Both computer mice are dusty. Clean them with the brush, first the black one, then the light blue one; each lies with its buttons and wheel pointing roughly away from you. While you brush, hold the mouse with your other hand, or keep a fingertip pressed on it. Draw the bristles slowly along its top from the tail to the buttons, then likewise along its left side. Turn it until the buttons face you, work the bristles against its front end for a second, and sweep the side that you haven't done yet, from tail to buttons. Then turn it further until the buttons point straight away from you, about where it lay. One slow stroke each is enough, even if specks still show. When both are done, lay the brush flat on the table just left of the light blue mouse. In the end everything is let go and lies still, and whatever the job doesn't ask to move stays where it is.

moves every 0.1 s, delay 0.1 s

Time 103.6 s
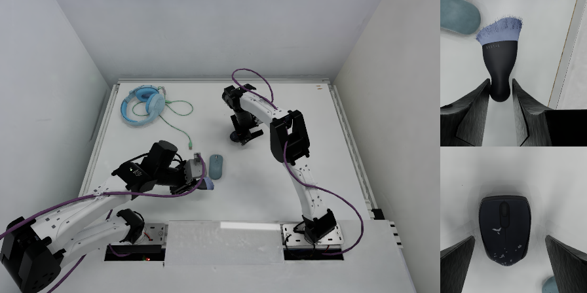C561 R526709382528596504526497403087 L479685316569571516520502402025

hold
R501498501
R501498501
R500498501
R501498501
R500498501
R500498501
R500498501
R500498501
R500498501
hold
R500498500
R500498500
hold
R499498500
R499498500500500501460
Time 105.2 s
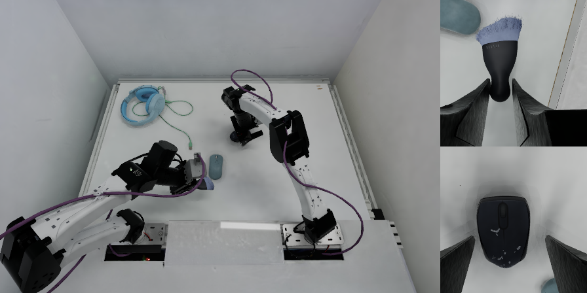C561 R526709382529596505526497404087 L479685316569571516520502402025

R499498500500500501460
R500498500500500501460
R499498500500499500460
R499498500500499500460
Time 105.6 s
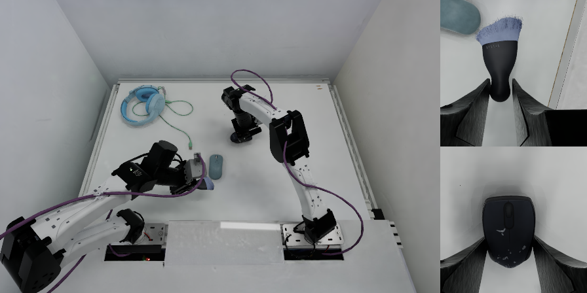C561 R526709382528596505526497404054 L479685316569571516520502402025

R499498500500499501460
R497497501500492501490
R493495501500485501490
R488493501500478501490
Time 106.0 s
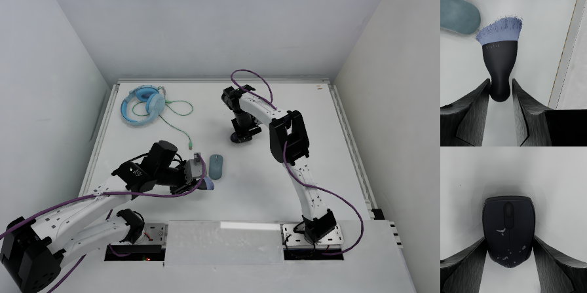C561 R526709382529596505528496404054 L479685316569571516520502402025

R486492503501474501490
R481491504502471501490
R476490505503469502490
R474490506503469502490
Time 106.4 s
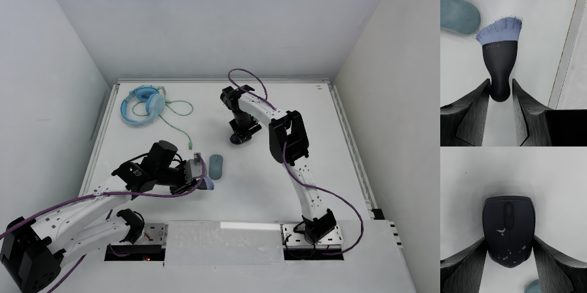C561 R525709381528596507544493410054 L479685316569571516520502402025

R474492507503469502490
R474494508503469502490
R475499506502469501490
R474503505501469501490
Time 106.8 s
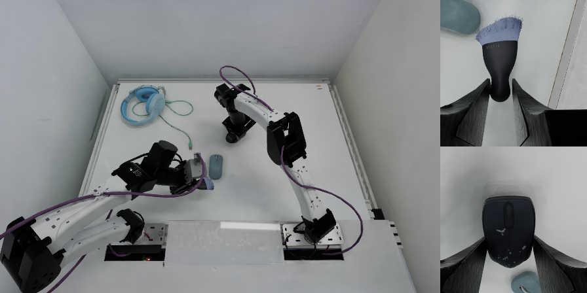C561 R518705382522596516569496428054 L479685316569571516520502402025

R473507504500469501490
R473509503500469501490
R473509503500469501490
R473508503500469501490
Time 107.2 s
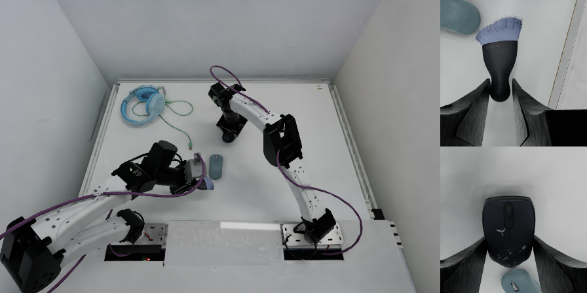C561 R513705382518596521586495448054 L479685316569571516520502402025

R472506504500469502490
R473508504500469502490
R474510503500469502490
R477511502500469502490
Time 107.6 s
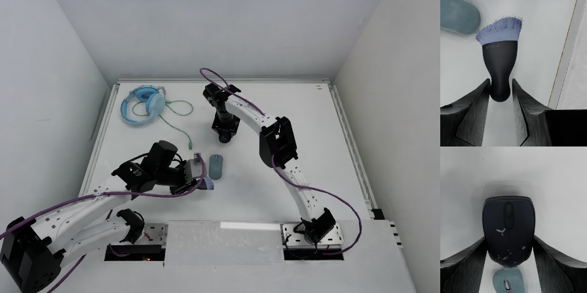C561 R508705383512596524596495473054 L479685316569571516520502402025

R477512503500469503490
R481511503501476503490
R483510504501484504490
R485509504502491503534
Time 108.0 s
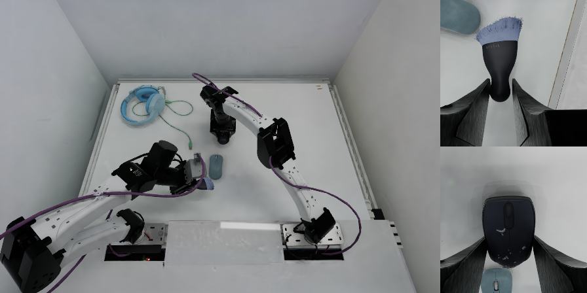C561 R505707382506597524600495496054 L479685316569571516520502402025

R487509503501494503534
R488509502501496503532
R488509502501496503500
R488509502501497503500
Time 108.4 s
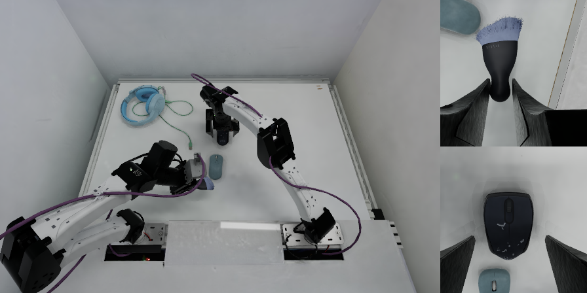C561 R505707383504597525600495500087 L479685316569571516520502402025

R490509501501497502500
R493509500
R497498498500499501500
R500487496501500502500
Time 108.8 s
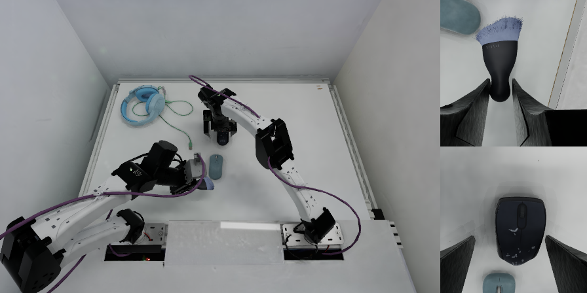C561 R502709383501597526600498503087 L479685316569571516520502402025

R502471493502500502500
R502457491504501503500
R500439486504504508460
R499431479503506511460
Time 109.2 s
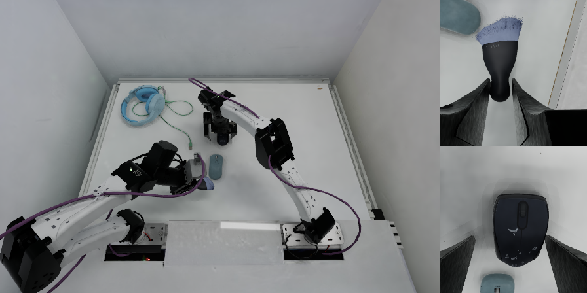C561 R502710381502597524600497503087 L479685316569571516520502402025

R500442472498511515460
R499458469494515517460
R498474466490518518460 L501505499504505496490
R498483466488519519470 L501510497508510492490
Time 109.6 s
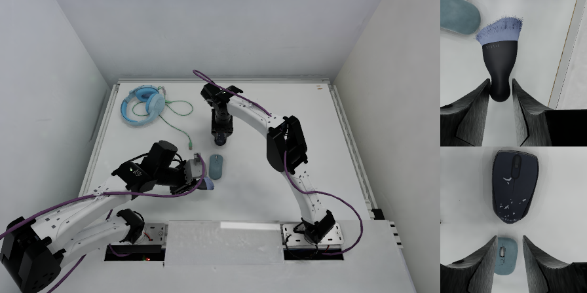C561 R502697372493597521600507497019 L479686316569571516520502402025

R497483468488520520492 L502515495512514488490
R496479470489521521500 L504513497515516485490
R494474473490522522500 L509509499518518483490
R495473474490522522500 L511507501520519482490
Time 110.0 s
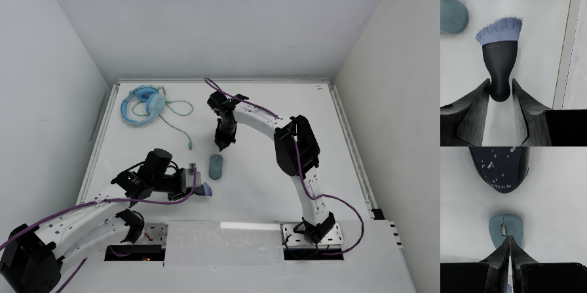C561 R502699360484598508596518480000 L478693313575565512511506401025

R495476474489521521500 L511511502517516485490
R495479476489520520500 L511513504515513487490
R494481483492516517500 L510508505512510490490
R495487491495513513500 L507505510507504495490
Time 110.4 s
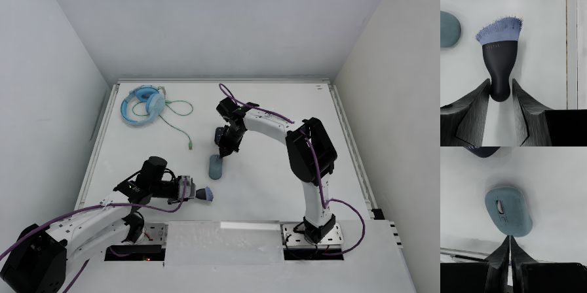C561 R502698350470595500588528462000 L479700312583555509500516401025

R495490498498510510500 L504499514504500498490
R497494501499508508500 L502497516502497499490
R499492502500506506500 L501497514501497500490
R500491503501505505500 L501494515501497500490
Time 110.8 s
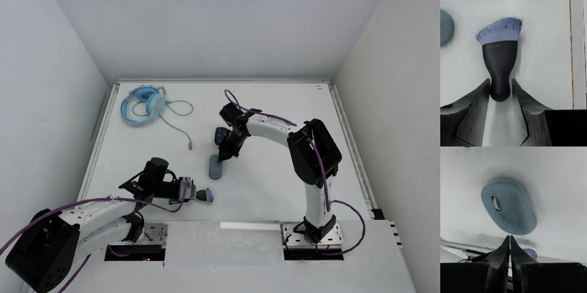C561 R501700348464593499584531455000 L478704312583556507499515401025

R501492503501504504500 L501493517501496500490
R503495502501504503500 L501492519501495501490
R504496501500504503500 L500492520500495502490
R503497502500504503500 L500492520500495502490
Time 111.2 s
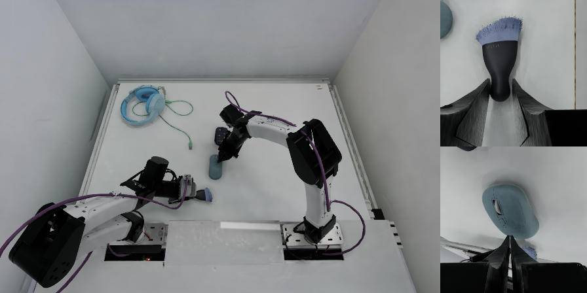C561 R500701348462593500583533455000 L478705313582557507501512401025

R503495502500504502500 L500493518500495502490
R503493503500504502500 L500494514501496502490
R504493502499504502500 L500494511501497501490
R504493501499504501500 L500493510502497501490
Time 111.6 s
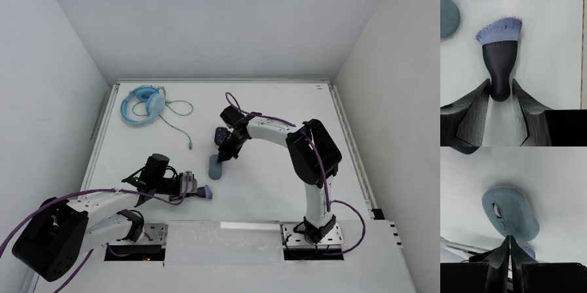C561 R500702348462592501582535455000 L478705316581558508502511401025

R505493500499504501500 L501493510502497500490
R505493500498504501500 L501493510502497500490
R504493500499503501500 L501493509
R502491501 L501494508
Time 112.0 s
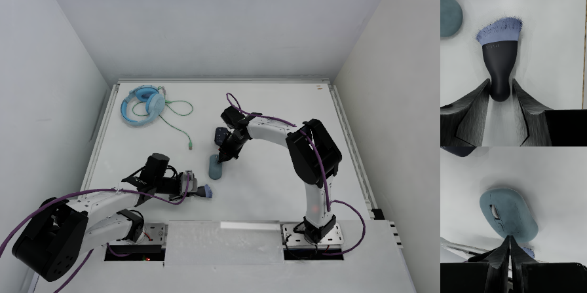C561 R501702348462592500581534453000 L478704317580559510504511401025

R501491500 L500496504
R500493499
R500497498
R501501498
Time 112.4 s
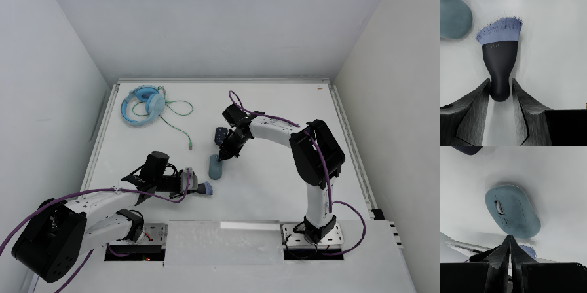C561 R501700349460592502580536452000 L478703318580558512505513401025

R501503498
R501503498
R501503498
R501502498
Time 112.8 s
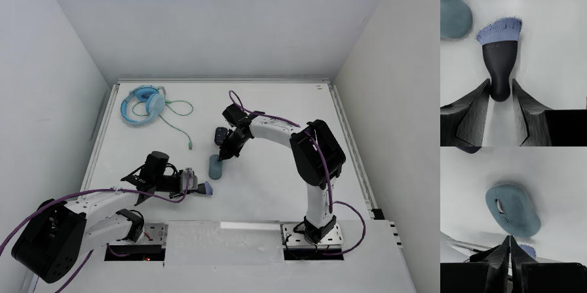C561 R501700349460592502580536452000 L478703318580558512505513401025

R501502499
R501502499
hold
hold
